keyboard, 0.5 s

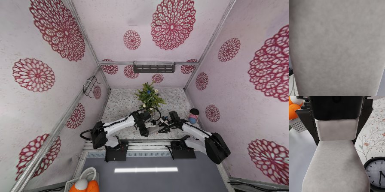R 131 745 238, -93 24 -29, -19 38 91, 53. L 19 757 210, 35 90 -26, 22 -35 -91, 56. Camera 892, 0 77 64, 100 -1 0

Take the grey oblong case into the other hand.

R> s1 z11 L> s1 k1 x11
